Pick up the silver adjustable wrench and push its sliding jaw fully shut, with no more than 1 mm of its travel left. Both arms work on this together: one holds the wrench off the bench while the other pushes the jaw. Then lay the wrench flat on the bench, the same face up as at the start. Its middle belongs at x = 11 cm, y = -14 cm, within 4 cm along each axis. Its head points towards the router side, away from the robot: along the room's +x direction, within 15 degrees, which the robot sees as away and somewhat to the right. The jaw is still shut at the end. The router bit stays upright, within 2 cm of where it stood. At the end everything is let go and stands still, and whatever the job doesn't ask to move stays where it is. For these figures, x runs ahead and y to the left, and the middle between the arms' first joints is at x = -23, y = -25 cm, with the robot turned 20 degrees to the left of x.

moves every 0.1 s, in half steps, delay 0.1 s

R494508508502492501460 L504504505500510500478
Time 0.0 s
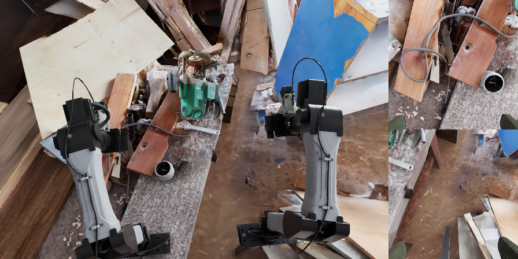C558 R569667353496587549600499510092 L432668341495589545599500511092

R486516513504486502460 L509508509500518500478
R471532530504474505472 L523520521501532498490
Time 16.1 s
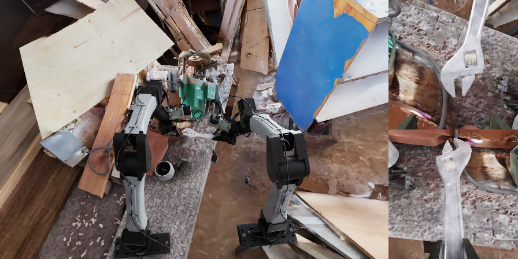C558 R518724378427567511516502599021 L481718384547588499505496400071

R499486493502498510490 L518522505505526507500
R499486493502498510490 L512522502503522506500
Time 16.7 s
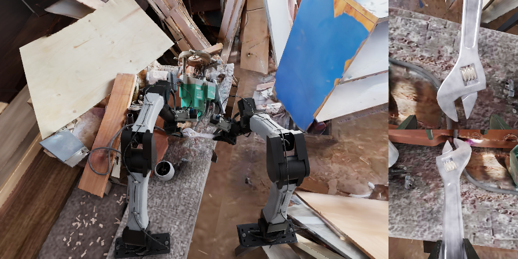C558 R519724377426567511517503599021 L486721385545589494492498400071

R497484494502496508490 L505512498503508506500
R494484494505496507490 L503512499502506505500
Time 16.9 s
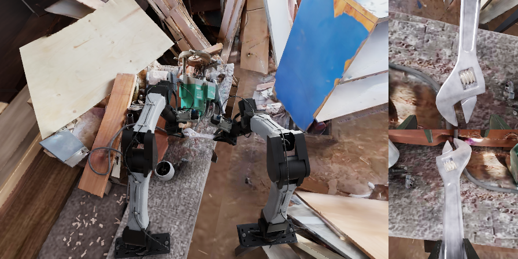C558 R519724377426567510517503599021 L488721384545589494490498401071

R496484495503496506490 L501514498502504505500
R496484495503498506490 L498514499
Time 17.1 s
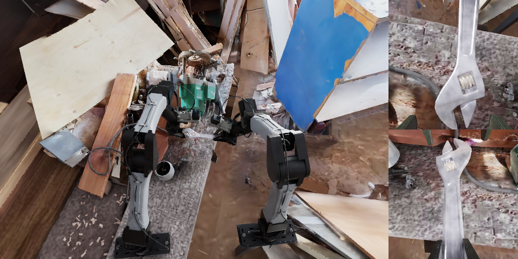C558 R519724377426567510517503599021 L488722384545589493490498401071

R496484495503498506490 L496514498
R496484495503498506490 L495512497
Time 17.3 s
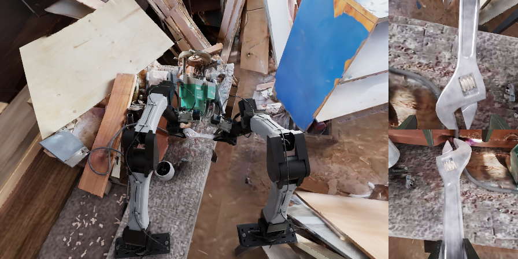C558 R519724377426567510517503599021 L489722384545589494489499401071

R496484495503498506490 L493514496
R496484495503498506490 L493512496
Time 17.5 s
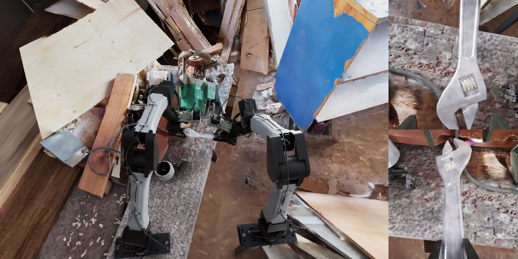C558 R519724377426567510517503599021 L489722384545589494489499401071

R496484495502498508490 L493512496
R496484495503498506490 L493512496
R496484495503498506490 L493514496
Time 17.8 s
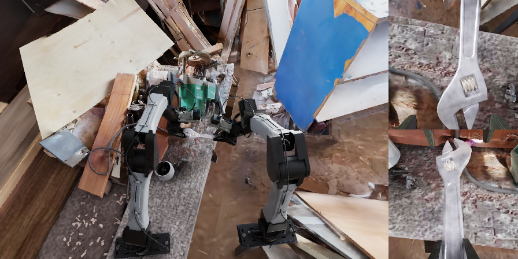C558 R519724377426566510516503599021 L489722384545589494489499401071

R497486496503498506490 L493512496
R497486496503498506490 L493512496
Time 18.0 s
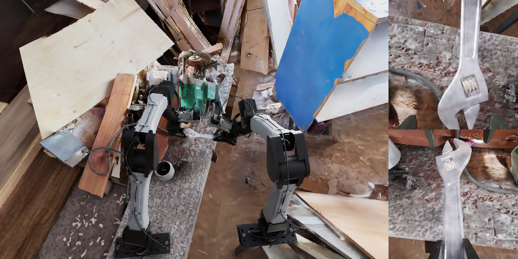C558 R519724377426566510516504599021 L489722384545589494489499401071

R497484496503498506490 L493512496
R497486496504498505490 L493514496
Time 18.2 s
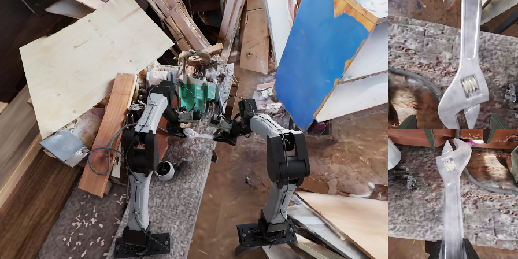C558 R519724377425566510516504599021 L489722384545589494489499401071

R497486496504498505490 L493514496
R497486496504498505490 L494512494
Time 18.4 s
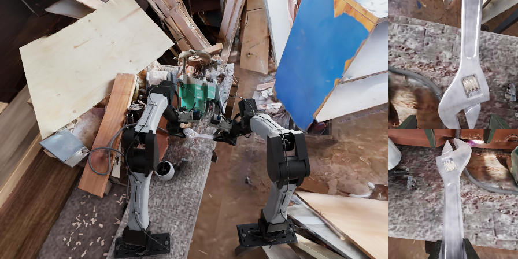C558 R519724377425566510516504599021 L489722384544589494489499401071

R496486498504498505490 L494512494
R496484498504498505490 L496510495
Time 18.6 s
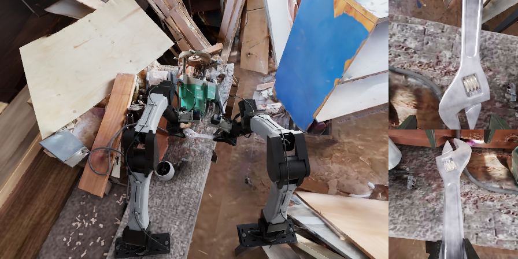C558 R519724377425565510516504599021 L489722384544590494489499401071

R498484499504498505490 L496510495
R498486499504498505490 L496510495
R498484499504498505490 L496510495
R498486499 L496510495
R498486499 L496510495
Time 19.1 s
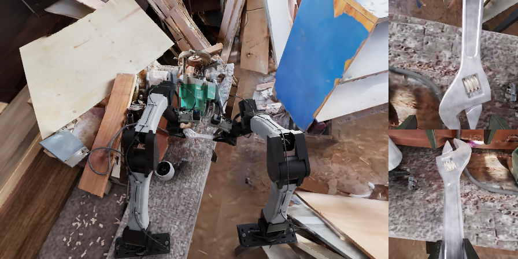C558 R518724377425565510516504599021 L488723384544590494489498401071

R498486499 L497506496
R498486499 L496502498
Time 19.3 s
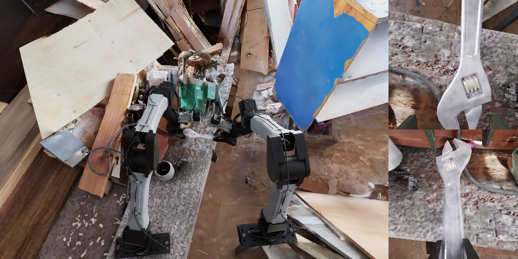C558 R518724377425565510516504599021 L488723384543590493489498401071

R498486499
R498488499
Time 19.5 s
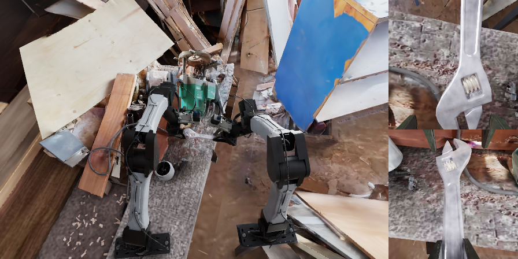C558 R518724377424565509516504599021 L488723384543590493489498401071

R500488500
R500488500
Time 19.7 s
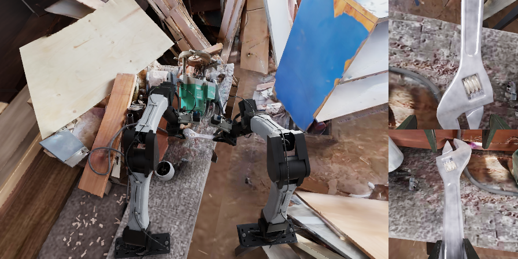C558 R518724376424565509516504599021 L488723384543590493489498401071

R500488500
R500488500 L500498500500500500495
R500488500 L500498500500500500495
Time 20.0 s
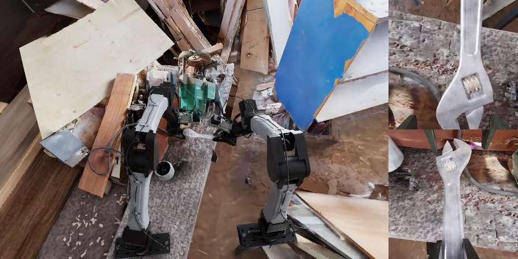C558 R518724376424565509516504599021 L488724384543590493488498401068

R500488500 L499498502500500500490
R500488500 L500498500500500500490
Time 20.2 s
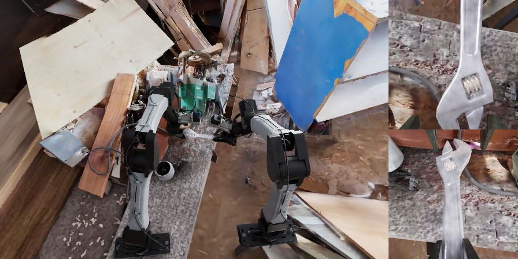C558 R518724376424564509516504599021 L488724384543590493488498401062

R500490500 L499498502500500500490
R499490502 L499498502500500500490
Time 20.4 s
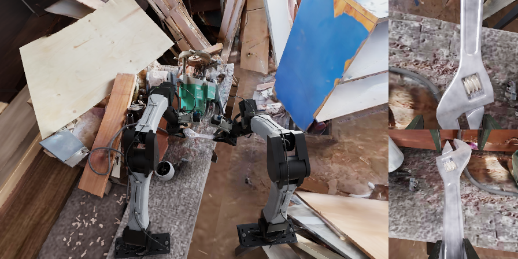C558 R518723376424564510515504599021 L488724384543590493488498401055

R499492502 L499498502500500500490
R499494502 L499498502500500500490
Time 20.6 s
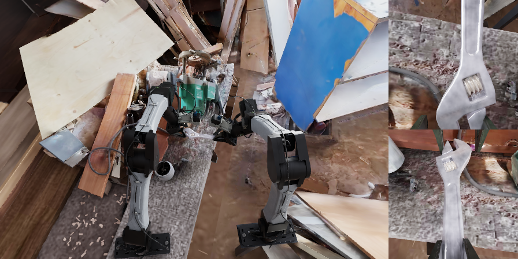C558 R519723377424564510516503599021 L488724384543590493488498401047

R498496499 L499498502500500500490
R496496498 L499498502500500500490
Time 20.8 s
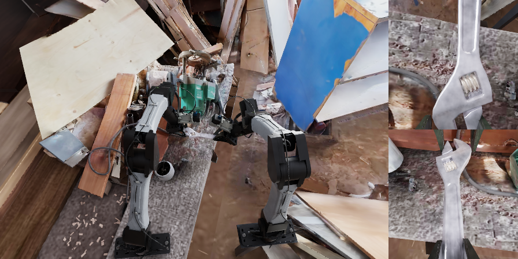C558 R519723377424564511516503599021 L488724383543590492488497401039

R496496498 L500498504501500498490
R496496498 L502496505501498498490
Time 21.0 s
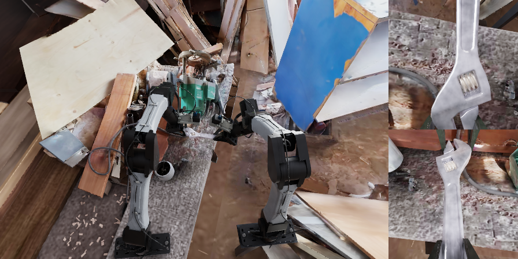C558 R519723377424564510515502599021 L488724383542591493488498401033

R496494500 L503496504501498498490
R496494500 L505496503500498496490
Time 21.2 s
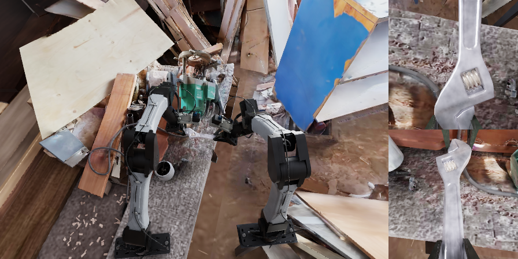C558 R519723377424564510515502599021 L487724384541591493488498401029

R496494500 L504496500499498497495
R496494500 L504496500499498497495
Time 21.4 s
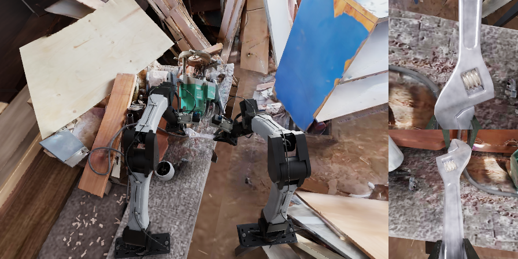C558 R519723377424564510515502599021 L487724384541591493488498401029

R496494500 L504496502499498497495
R496494500 L504496500499500497505
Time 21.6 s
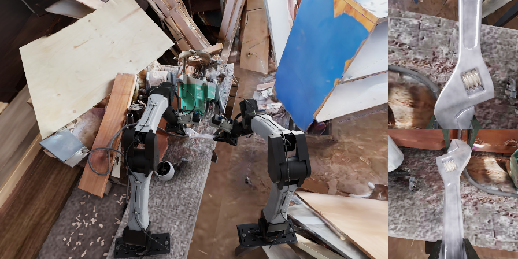C558 R519723377424564510515502599021 L487724384542591493488498401029

R496494500 L504496502
R497494501 L505496503
R497494501 L505496503
R499494502 L505496503
R499494502 L505496503
R499494502 L504496505
R499494502 L505496503
R499494502 L505496503
R499496502 L505496503
R499496502 L505496503
R499496502 L505496503
R499496502 L505496503
R499496502 L505496503
L505498503
L505500503
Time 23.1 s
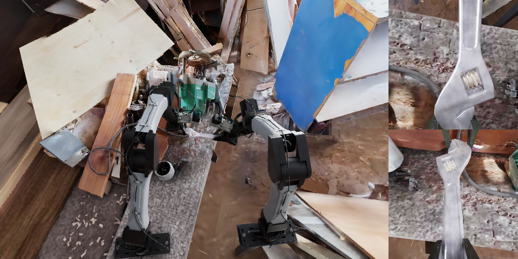C558 R519723377424564511515502599021 L487723384542591493487498401029

L504500502
hold
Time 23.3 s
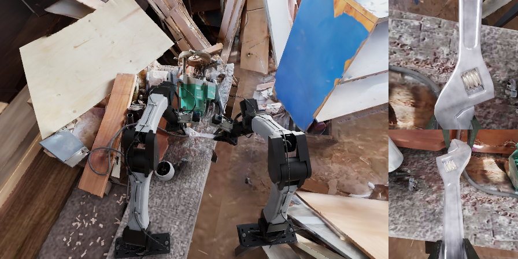C558 R519723377424564511516502599021 L488723384542591493487498401029

hold
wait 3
L502500501501498498540
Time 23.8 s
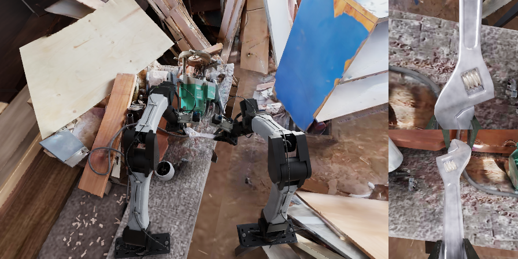C558 R519723377424564511516502599021 L488723384542591493487498401029

L504500502501498498540
L501500498498498499521
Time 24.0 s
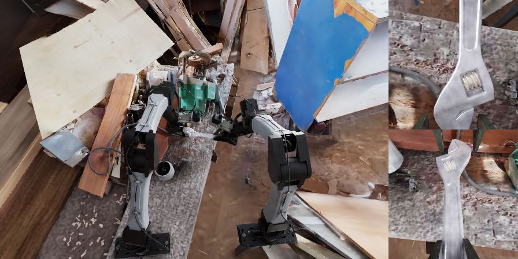C558 R519722377424564511517504599021 L488723384542590493487498401068

hold
hold
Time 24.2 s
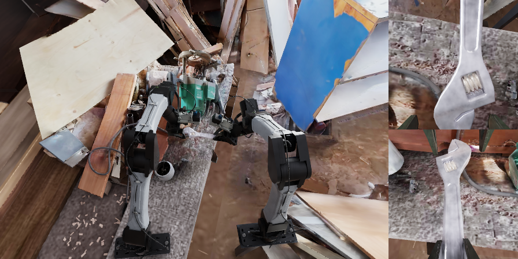C558 R519722377423564511517504599021 L488723384543590493487498401069

hold
R502502496504504497490 L491496500
R503500490504512497490 L484490500
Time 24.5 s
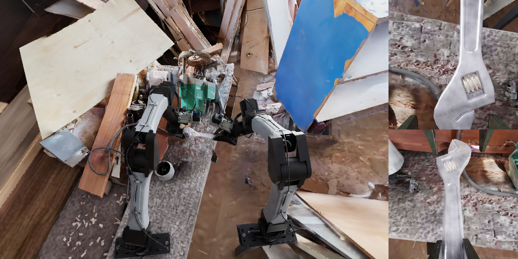C558 R519722377423563511517503599021 L488723384543590493488498401069

R505504473499526497490 L463476505500496500500
R507512456491540495490 L445466505503496499500
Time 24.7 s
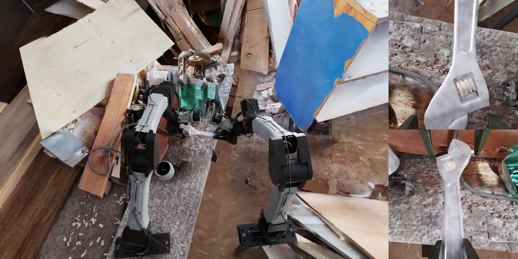C558 R519720377423561518521497598021 L488722384543590492488497401069

R510518451485550494490 L428456503504490497500
R516524454480558494490 L420452496504486497500
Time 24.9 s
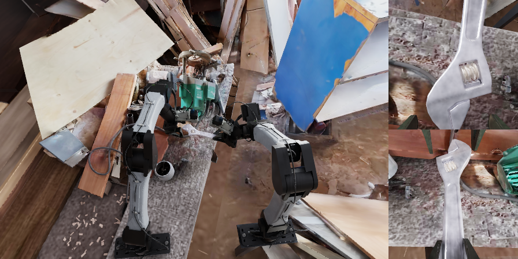C558 R518719373425561526529496595021 L482720384543590493492496400069

R519528460480562494490 L426440481506484497500
R521530466481564492490 L433426469509484496500
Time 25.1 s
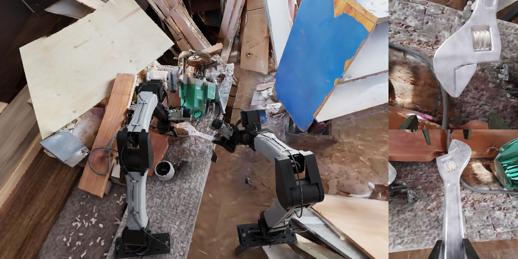C558 R518718370428561534541497591021 L476720384544589493497494400069

R521532473483568493490 L436416455511482497500
R523530478486570492490 L437414453511482497500
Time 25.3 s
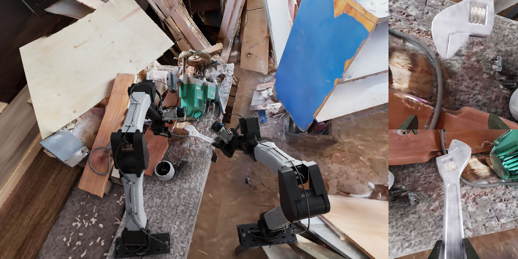C558 R517719366433561541552499586021 L471715381545589496502494400069

R524528485486572492490 L438422451511480497500
R525528491489574492490 L439432449508480498500
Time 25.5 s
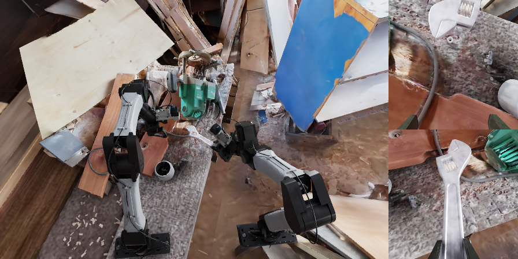C558 R516719363439563548562501579021 L466710378546589500507496400069

R526524498493576492490 L446442453505480498500
R530522500496578491490 L455448458505480498500
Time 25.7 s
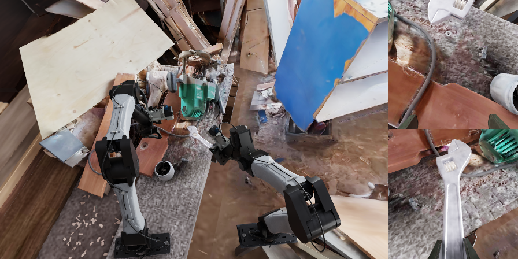C558 R514719361445564553571503570021 L461706375547588503513497401069

R531520505498580490490 L471460469505478496500
R533516511501582489490 L482468474505478496500
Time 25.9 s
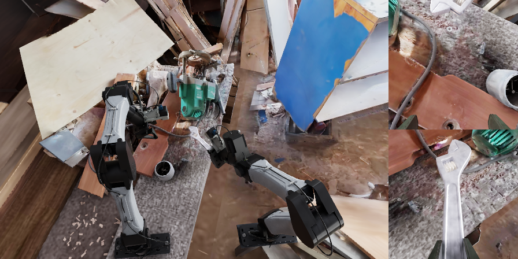C558 R513720359453566559580503560021 L458704373547588505518497402069

R533512515503582490490 L492474482504482497500
R533508520506584489490 L495476484503486499500
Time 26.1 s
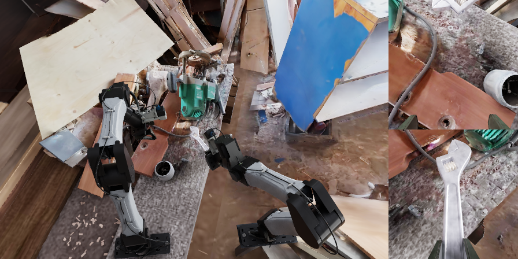C558 R511721357462568563587504549021 L458704372548588507522496403069

R523500528510584490490 L496476486504490500500
R515490535514584491490 L495478488504494500500
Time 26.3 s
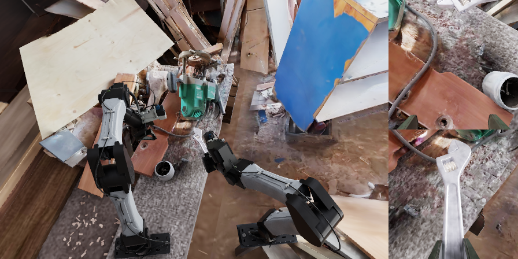C558 R511723356473571565593502537021 L458704372548587508524495403069

R508486540518582492490 L495476488506496501500
R505486541520582492490 L495476488506496501500
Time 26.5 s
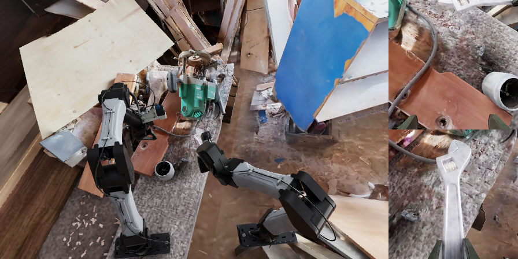C558 R508723356483572567597501523021 L458704372548587508525495403069

R502496542523580492490 L495478488506498501500
R501502541527576492490 L493478487506498501500
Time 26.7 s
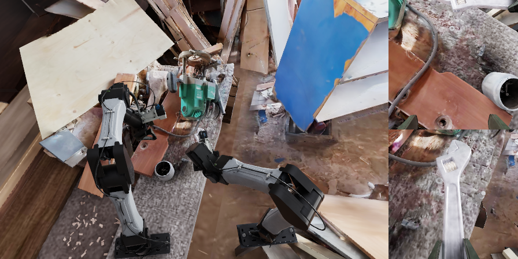C558 R505724357495573568600499508021 L458704372548587508525495403069

R509512539529564493490 L495478488506498501500
R517518536530550491490 L495478488506498501500
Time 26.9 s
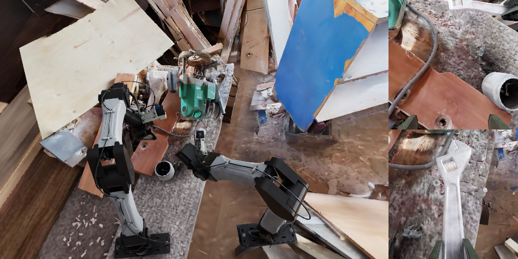C558 R502727358504573568600500495021 L458704372548587508525495403069

R529528531527536487490 L495478488506498501500
R532538529526528485490 L493478487506498501500
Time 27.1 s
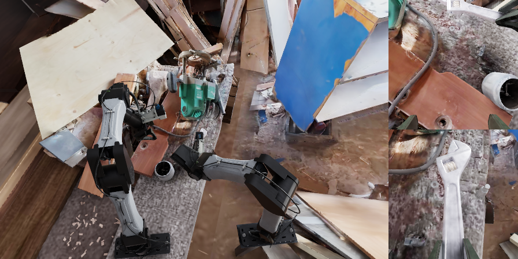C558 R502730359508573568599501488021 L458704372548587508525495403069

R532544524525520484490 L493478487506498501500
R541550517521518477490 L494480490506498501500
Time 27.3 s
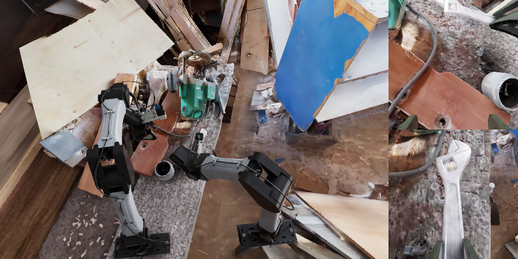C558 R500732361506571571599506486021 L458703372548587509525496403069

R550550508517516473490 L496484491
R552548505517516473490 L496488491
